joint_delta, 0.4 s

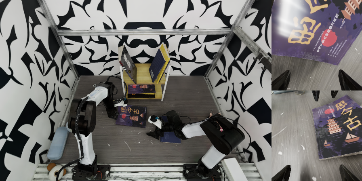R joints 33 97 27 30 -37 -24, 245 -30 37, 19 83 -52, 97 -25 -5, 84. L joints -11 114 84 -62 11 61, 349 209 49, -9 -18 -98, -94 -32 14, 84. Camera -120 67 891, 62 -1 -78, -1 -100 0

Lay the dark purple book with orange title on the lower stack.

R507525500543504509500 L546465448549632351501
